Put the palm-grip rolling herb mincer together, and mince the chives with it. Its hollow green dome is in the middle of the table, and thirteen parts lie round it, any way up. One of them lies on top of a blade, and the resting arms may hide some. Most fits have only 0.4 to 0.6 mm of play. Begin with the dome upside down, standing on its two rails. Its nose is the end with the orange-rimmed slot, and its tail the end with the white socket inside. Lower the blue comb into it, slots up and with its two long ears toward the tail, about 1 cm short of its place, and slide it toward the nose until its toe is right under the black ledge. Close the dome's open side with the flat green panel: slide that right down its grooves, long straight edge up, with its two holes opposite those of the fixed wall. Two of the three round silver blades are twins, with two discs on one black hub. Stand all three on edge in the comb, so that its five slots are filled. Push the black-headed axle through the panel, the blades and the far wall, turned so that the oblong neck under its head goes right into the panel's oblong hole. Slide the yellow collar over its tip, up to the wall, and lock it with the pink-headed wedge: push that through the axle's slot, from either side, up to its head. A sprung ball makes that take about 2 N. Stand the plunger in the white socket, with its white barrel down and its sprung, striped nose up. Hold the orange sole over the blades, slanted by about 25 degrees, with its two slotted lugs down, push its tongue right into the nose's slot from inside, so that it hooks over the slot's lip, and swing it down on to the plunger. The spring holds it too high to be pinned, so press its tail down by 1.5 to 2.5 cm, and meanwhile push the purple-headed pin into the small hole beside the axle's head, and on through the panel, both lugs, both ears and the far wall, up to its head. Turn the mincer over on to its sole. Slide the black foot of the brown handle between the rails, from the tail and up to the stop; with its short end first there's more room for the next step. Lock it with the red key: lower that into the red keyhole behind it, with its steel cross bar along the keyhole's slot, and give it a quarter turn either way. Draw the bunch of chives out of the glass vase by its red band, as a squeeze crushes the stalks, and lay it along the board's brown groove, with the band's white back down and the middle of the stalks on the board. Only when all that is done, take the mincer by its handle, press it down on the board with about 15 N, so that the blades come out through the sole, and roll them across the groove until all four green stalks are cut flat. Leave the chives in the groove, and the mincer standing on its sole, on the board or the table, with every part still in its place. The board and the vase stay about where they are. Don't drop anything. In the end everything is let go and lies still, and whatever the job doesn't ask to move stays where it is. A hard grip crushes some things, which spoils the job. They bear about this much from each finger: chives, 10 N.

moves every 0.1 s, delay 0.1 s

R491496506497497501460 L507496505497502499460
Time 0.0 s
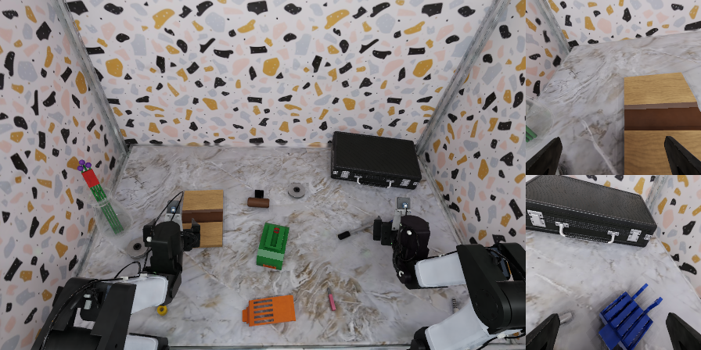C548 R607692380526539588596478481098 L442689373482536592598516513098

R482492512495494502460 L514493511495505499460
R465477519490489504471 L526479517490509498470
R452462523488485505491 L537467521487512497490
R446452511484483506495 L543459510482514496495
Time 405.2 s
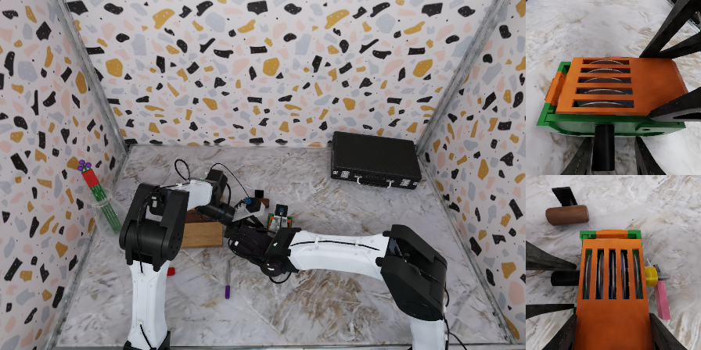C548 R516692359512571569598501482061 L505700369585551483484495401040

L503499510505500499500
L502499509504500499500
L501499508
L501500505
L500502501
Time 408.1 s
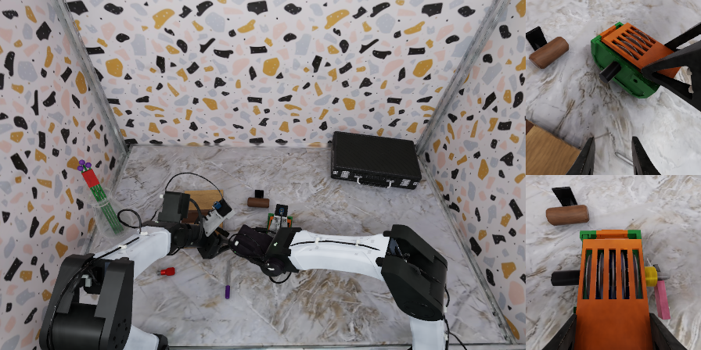C548 R516692359512571569598501482061 L484691358571563533554482418034

L482492491483452500500
L480493488483451499500
L476495484484450498500
L472497482485449497500
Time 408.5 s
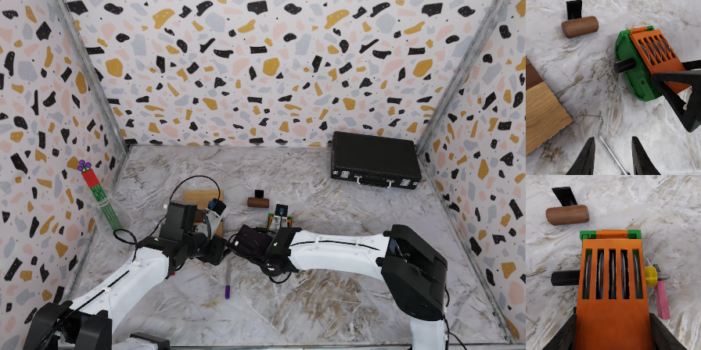C548 R516692359512571569598501482061 L482688352552570548584470454034

L469497483488448496500
L466497482491447495500
L465498481494447494500
L463499480497447494500
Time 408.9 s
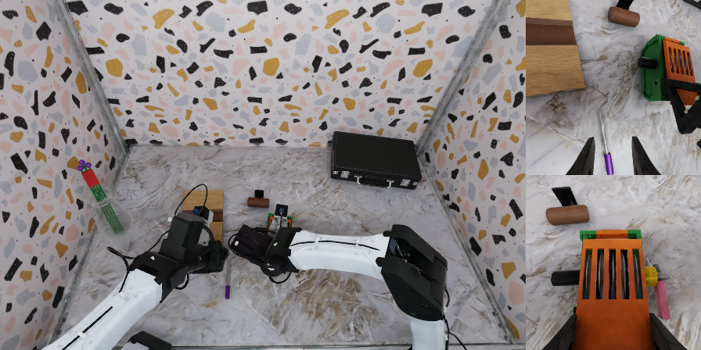C548 R516692359512571569598501482061 L478686346535574557592463491034

L466505477501449497500
L470511474504451501500
L483520474506467511500
L490523479509480520500
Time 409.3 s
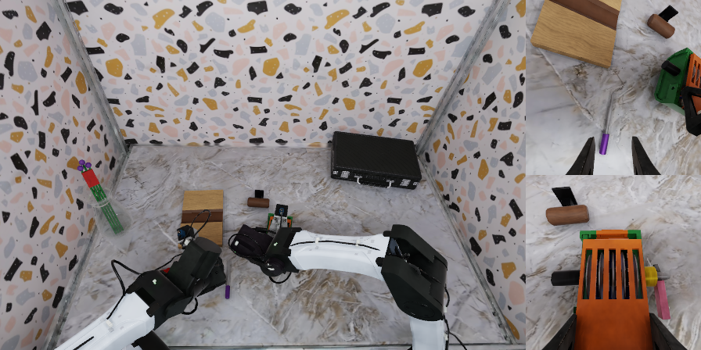C548 R516692359512571569598501482061 L475687336516576564589461525034

L496520483514492525500
L499514485519501527500
L503503488525507523500
L506494490529511519500
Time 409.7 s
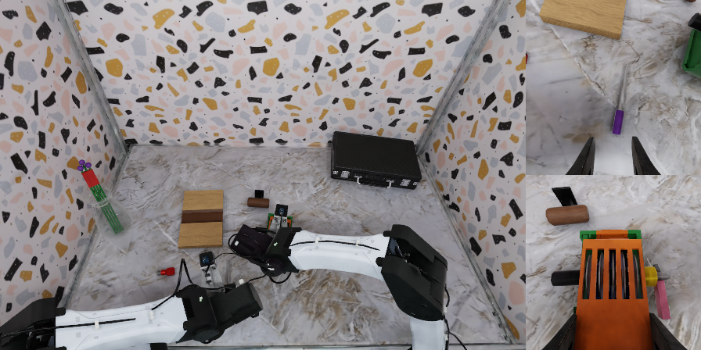C548 R516692359512571569598501482061 L480698325498575566597486519034

L504489495528510514500
L502486499526509509500
L497484506521503504500
L493485510516500501500
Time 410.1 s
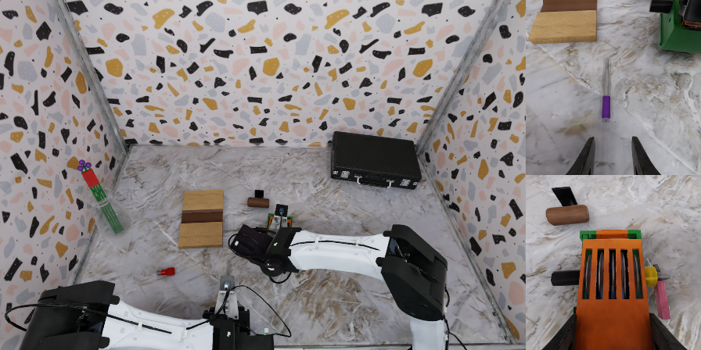C548 R516692359512571569598501482061 L485699319499562579600499501034

L491487511512498500500
L492488510510499500500
L493489508509499500500
L494489508509499500500
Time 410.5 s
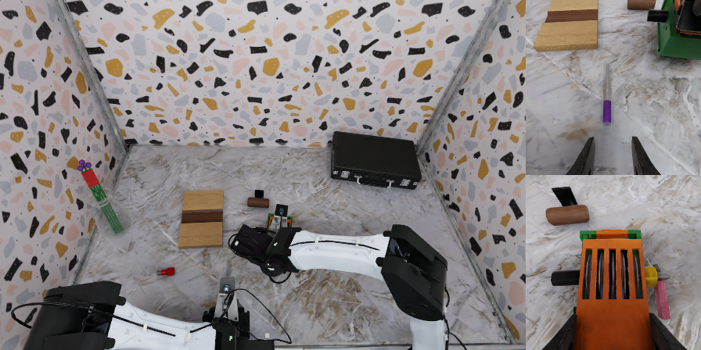C548 R516692359512571569598501482061 L485699320499558582600500501034

L495490507508499500500
L496492506506499500500
L497494504504500500500
L498497502
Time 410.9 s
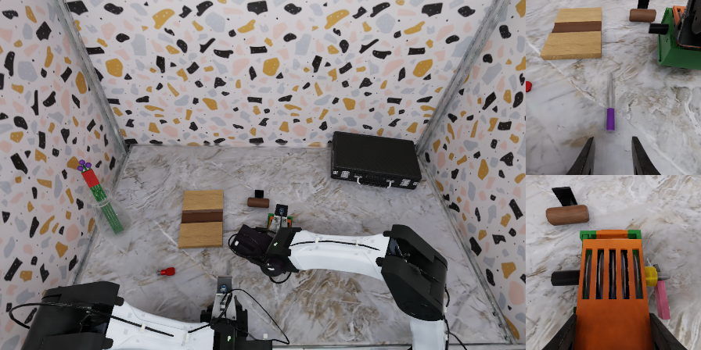C548 R516692359512571569598501482061 L484696322499552585600499502034

hold
hold
hold
hold
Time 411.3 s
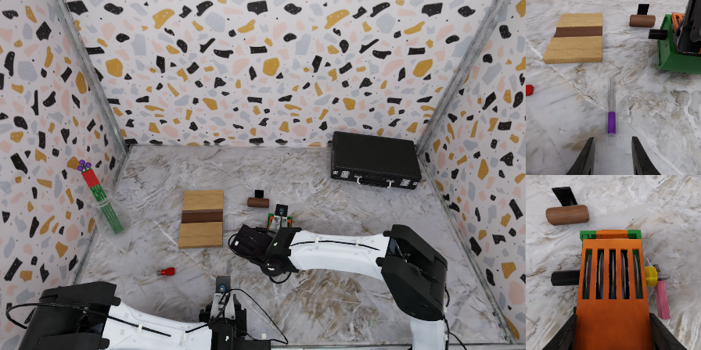C548 R516692359512571569598501482061 L483696322499551586600499502034

L499509501499500502500
L498518504498500503500
L498526507498500502500
L500528509
L505526508497501498500
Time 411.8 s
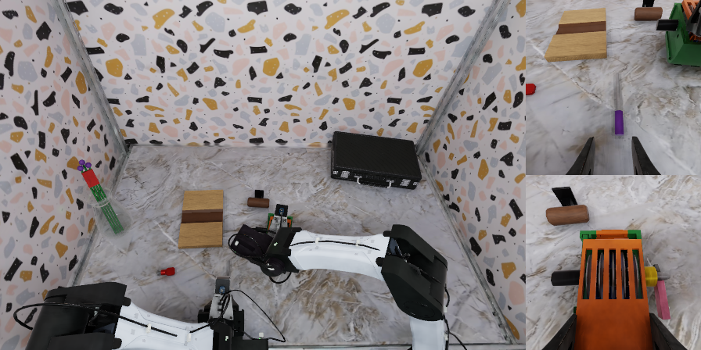C548 R516692359512571569598501482062 L480702324495551586600504503034

L510517505497501496500
L512513506497501495500
L512512506497501495500
L508513507497501497500
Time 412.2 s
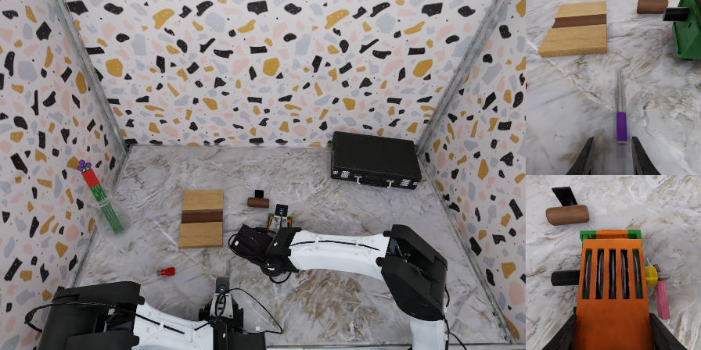C548 R516692359512571569598501482062 L480705326496551586600503503034

L508513506497502497500
L508510504497502497500
L509509505497502497500
L509508506497501497500
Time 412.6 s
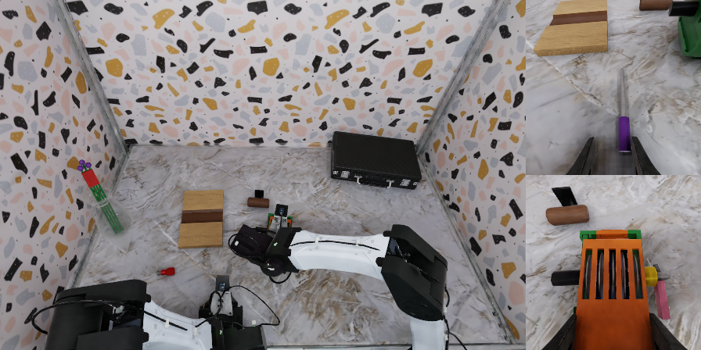C548 R516692359512571569598501482062 L480708328496551586600504503034

L508509507497501497500
L508508504497501497500
L508507502497502497500
L508505500497502497500
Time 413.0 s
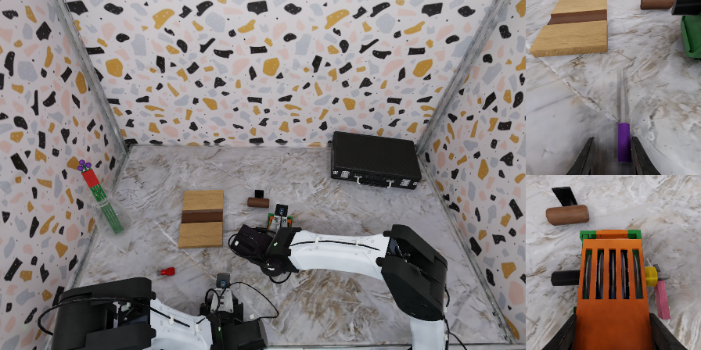C548 R516692359512571569598501482062 L480709330495551586600504503034

L507505500497501497500
L506505499496501497500
L506505499496501497500
L505504500497501498500
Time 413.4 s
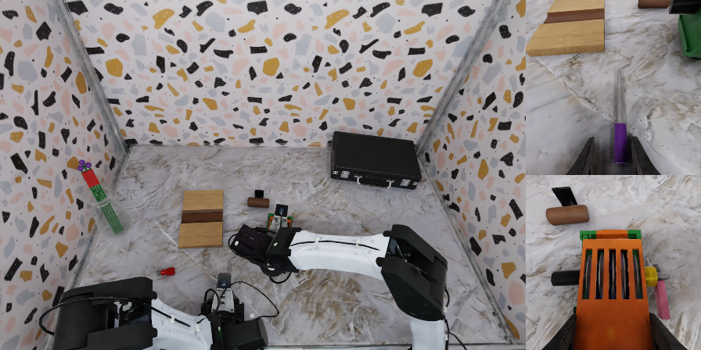C548 R516692359512571569598501482062 L481710330496552586600503503034

L504504499497501498500
L503503498
L501503498
L500503498
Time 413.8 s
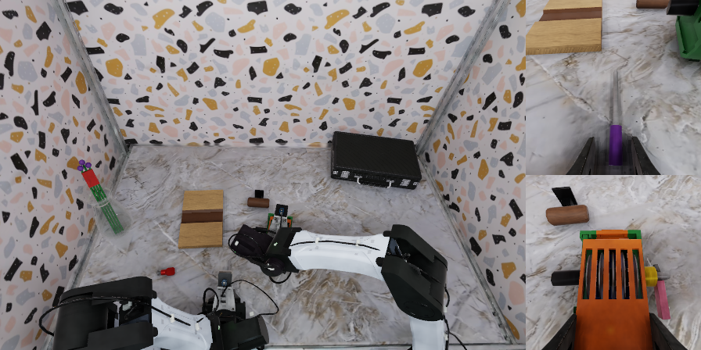C548 R516692359512571569598501482062 L482710331497552585600501503034

L500503498
L500502498
L500502498
L500502498
L500502498
L500502498
L500502499
L501502499
L501502499
L501502499
L500502499
L501502499499500500465
L500502499499500500465
L496501499500500502486
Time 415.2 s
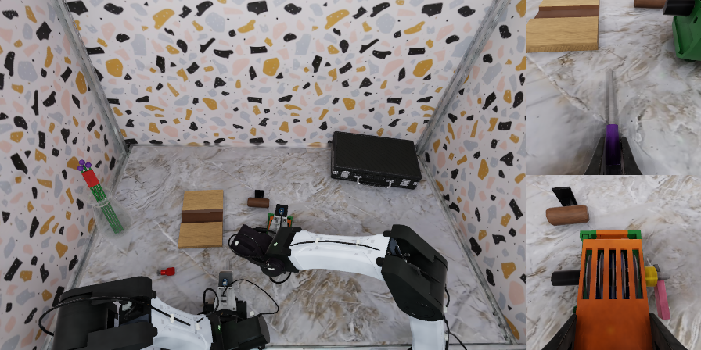C548 R516692359512571569598501482062 L483710330499553585600499502012

L495501499500500503489
L495501499500500503489
L495501499500500503489
L495501499
L495501499
L495501499
L495501499
L495501500
L496501500
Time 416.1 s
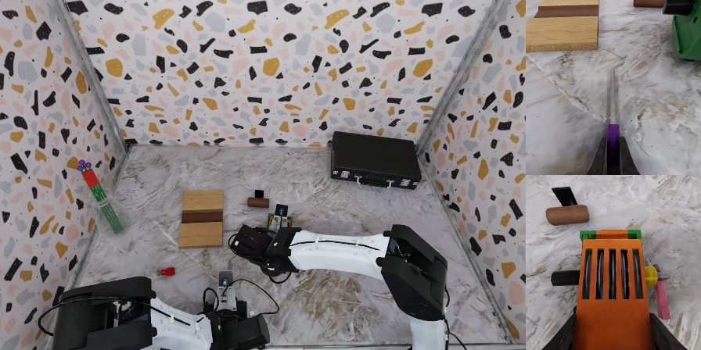C548 R516692359512571569598501482062 L483710330499553585600499502011

L496501500
L496501500
L496501500
L496501500
L496501500
L496501500
L496501500
L496490500
L496479499500499502490
L491464495498495498490
L489450493498491494490
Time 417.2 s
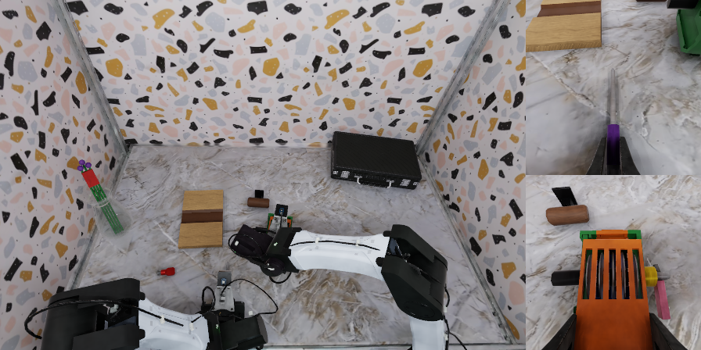C548 R516692359512571569598501482062 L481709329497557582600503501011

L491443506494488487490
L492444518489488483490
L493444531490495481490
L500442535494505481490
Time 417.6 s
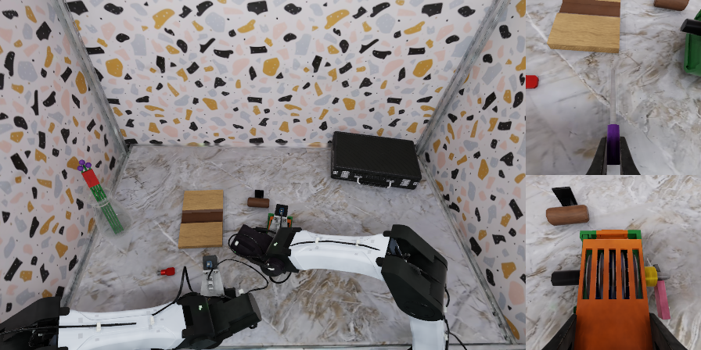C548 R516692359512571569598501482062 L476696329495570572599492514011

L506448538498520488490
L509454541501532495490
L510470541503541502490
L513482540504546505490
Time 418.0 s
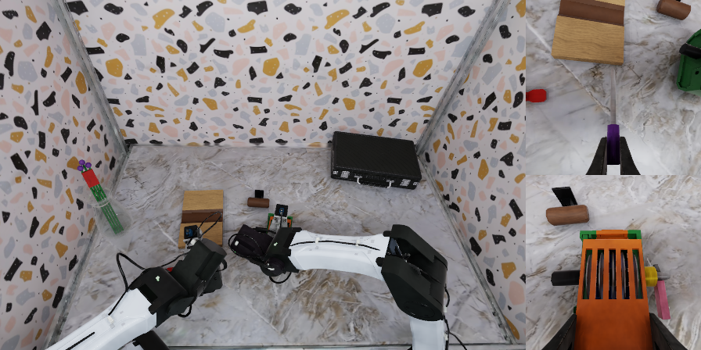C548 R516692359512571569598501482062 L470687336510580559598482508011

L513491541507549504490
L509493544511549502490
L504490548518549498490
L502486551523550495490
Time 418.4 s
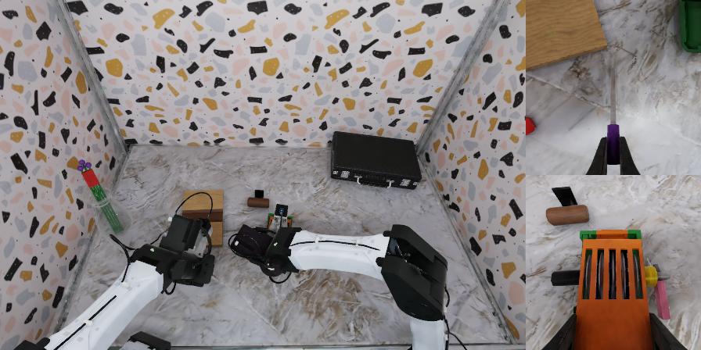C548 R516692359512571569598501482062 L469696339528589535594482471011

L503481554527551492490
L503480554529551491490
L506479552530551489490
L508481547528551489490
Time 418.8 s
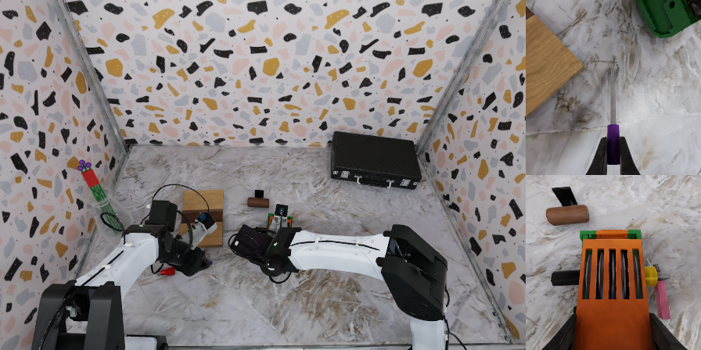C548 R516692359512571569598501482062 L468698346553582521569473433011

L512484543527549487490
L514487539525547486490
L513491534524541485490
L511493530522536484490
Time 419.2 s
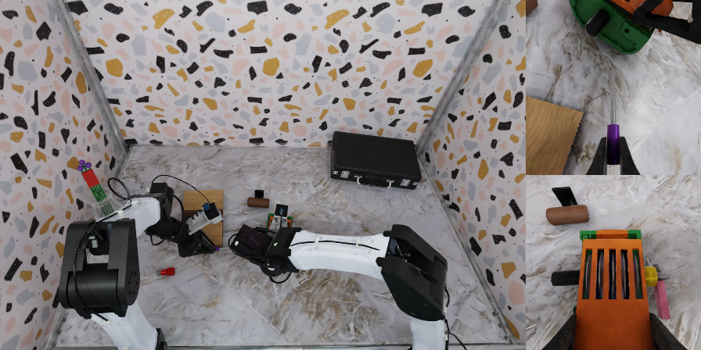C548 R516692359512571569598501482062 L473697356572569502527475407011

L509495527521529484490
L507497526520524484490
L505498523519519485490
L504499522518516486490
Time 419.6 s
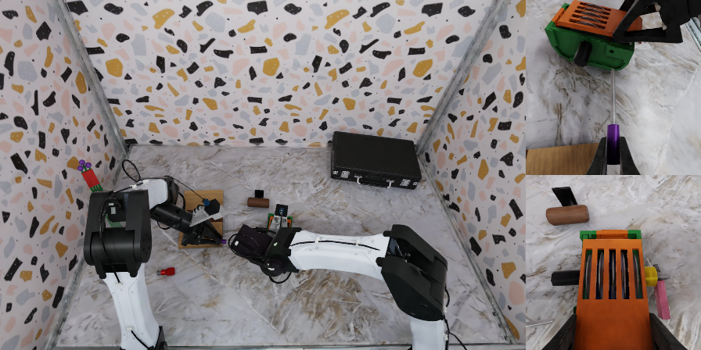C548 R516692359512571569598501482062 L477697362582556487496483401011

L501498518515510491490
L498497514512506495490
L496497511510503499490
L495499512509502500490
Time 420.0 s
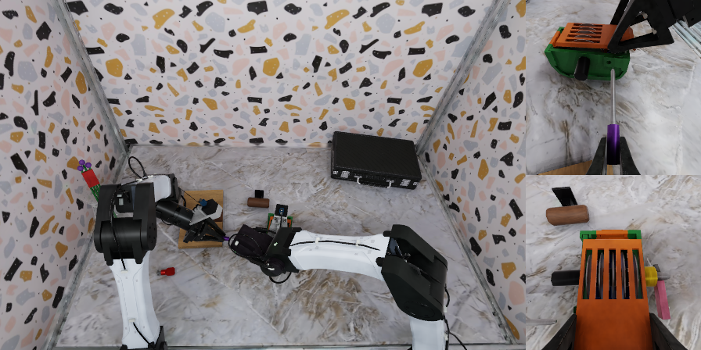C548 R516692359512571569598501482062 L478697364587547482485491402011

L495501513508501501490
L494501514508501502490
L495502511506500502490
L496503507504500502490
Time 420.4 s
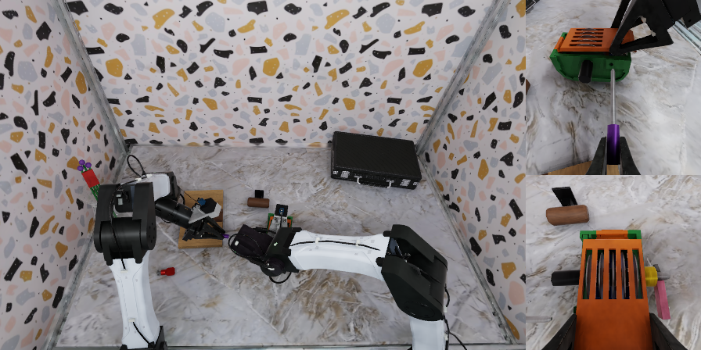C548 R516692359512571569598501482062 L478696366587547484484496401011

L498505504503500502490
L498504502
L499504501
L499503499
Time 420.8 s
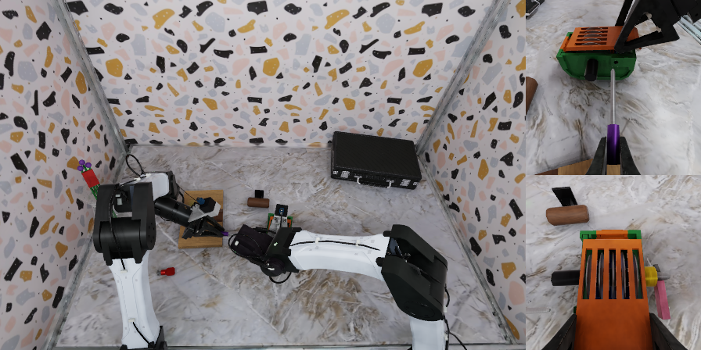C548 R516692359512571569598501482062 L477696367587548486484499401011

L499502498
L499501498
L500501498
L500500498
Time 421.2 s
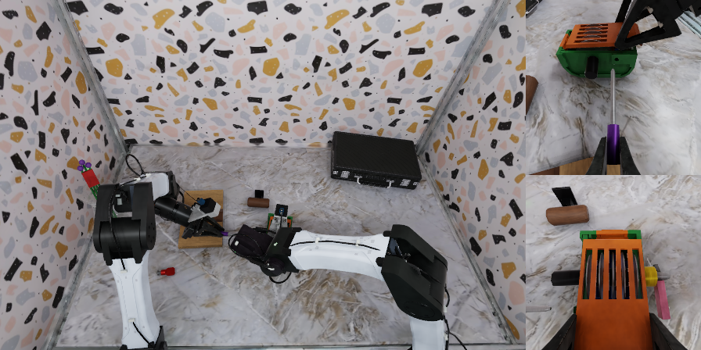C548 R516692359512571569598501482062 L477697368586549486484500401011

L500500498
L500500498
L500500498
hold
hold
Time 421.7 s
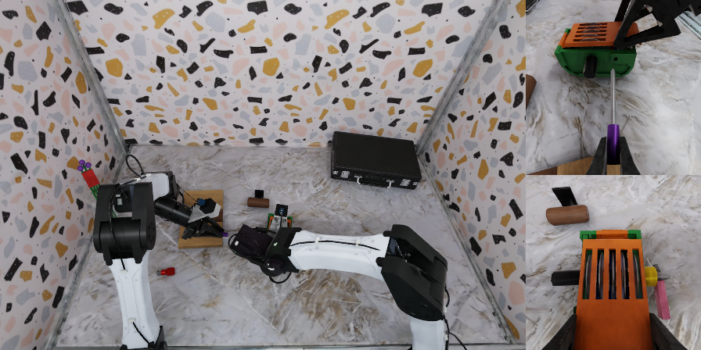C548 R516692359512571569598501482062 L477697367586549486484499401011

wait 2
L505500498501501502490
L509500497501502503490
L511500497503502504490
L511497500505502503490
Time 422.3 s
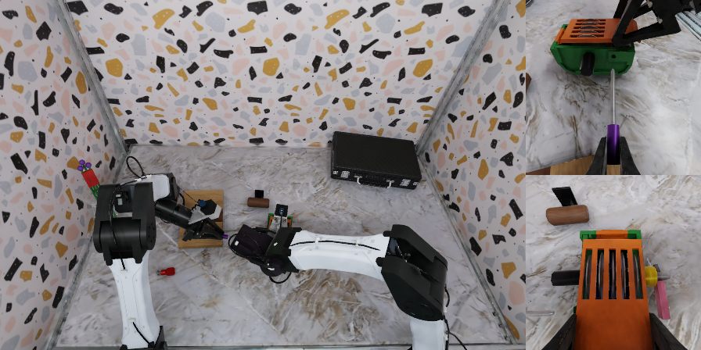C548 R516692359512571569598501482062 L478699366585550484484496401011

L511494501506502503490
L511492503506502502490
L511493502506501501490
L512493501505501501490
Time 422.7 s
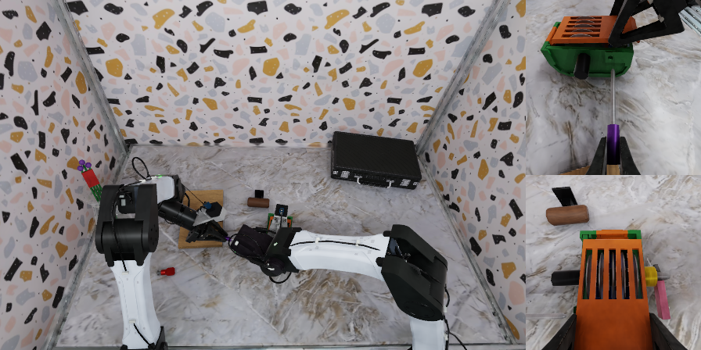C548 R516692359512571569598501482062 L480699365584552484483497402011

L509493502505501501490
L506492504505501500490
L504491505505501500490
L504491504505501500490
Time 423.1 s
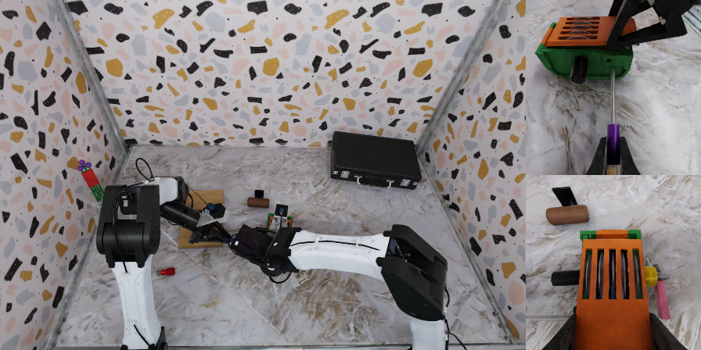C548 R516692359512571569598501482062 L482700364584552484483496402011

L504491504505501500490
L504491504505501500490
L503492504505501500490
L502495503503501500490
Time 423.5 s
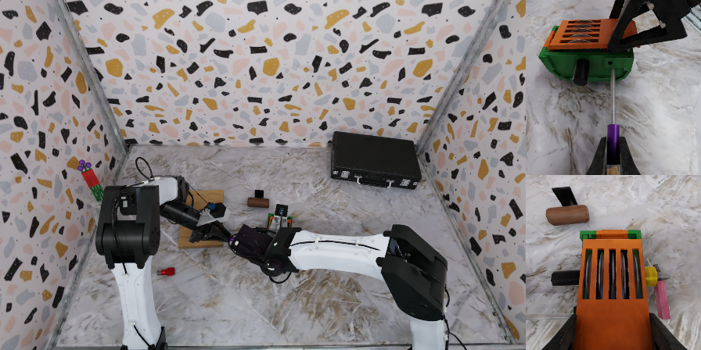C548 R516692359512571569598501482062 L482699365584553484483498402011

L501498502
hold
hold
hold
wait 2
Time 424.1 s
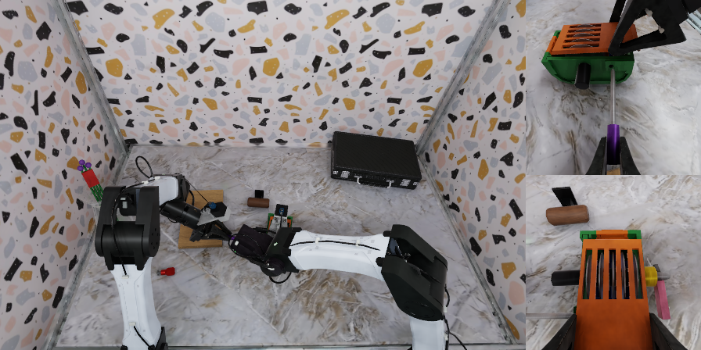C548 R516692359512571569598501482062 L482698365583553485482500402011

hold
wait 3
L497501500501499499490
L494501502501499498490
L493501502502499497490
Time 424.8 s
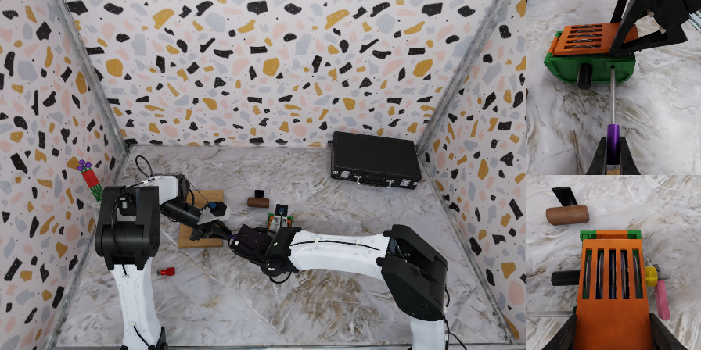C548 R516692359512571569598501482062 L482697366583553485482501402011

L497501500501499497490
L501501499
L503501498499499497490
L503501498499499497490
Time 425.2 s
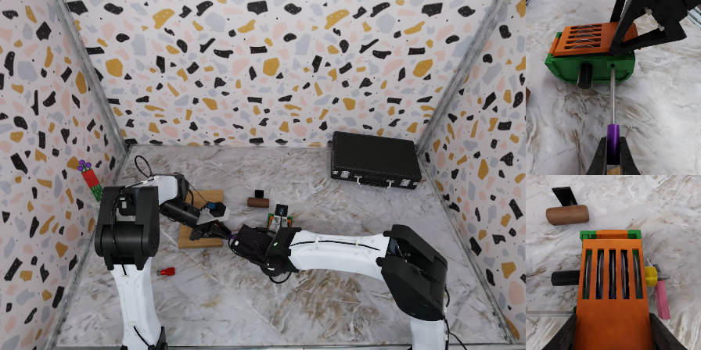C548 R516692359512571569598501482062 L482697366583553486481503402011

L502501498498499497490
L502501498498498497490
L501501498498498497490
L502501498498498497490
L501501498498499497490
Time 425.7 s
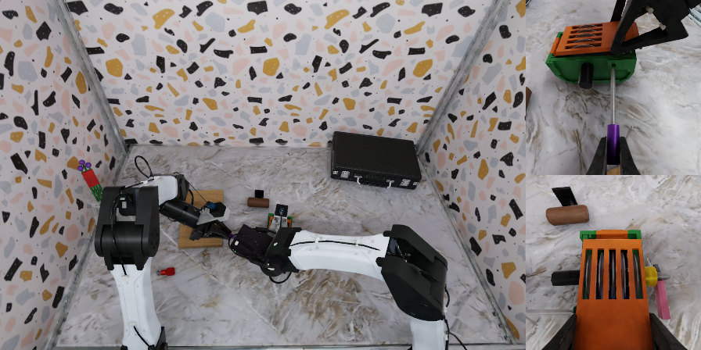C548 R516692359512571569598501482062 L482698366584553486481504402011

L501500498
hold
L501501498
L500502498
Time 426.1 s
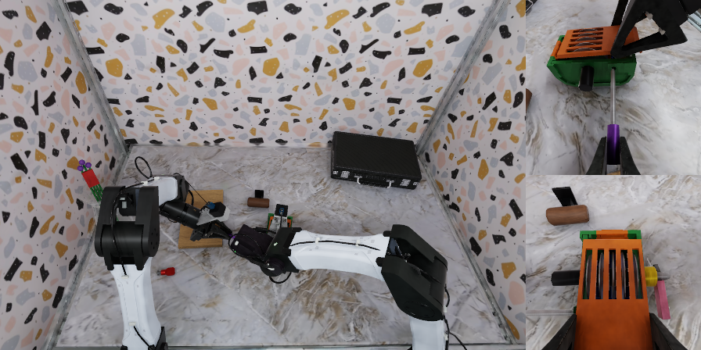C548 R516692359512571569598501482062 L483697366585551486482504402011

L500502498
L500502499
L500502499
L502503498498500501490
L504503498498500502490
L507502498
L508502498
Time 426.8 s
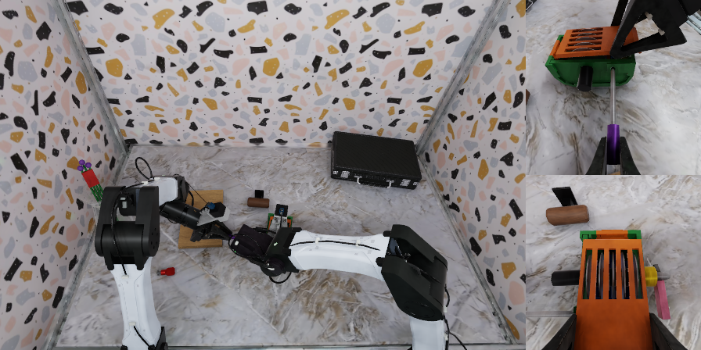C548 R516692359512571569598501482062 L483698365585551486483502402011

L507501500
L504500500
L502500500502501503490
L501500501502501503490
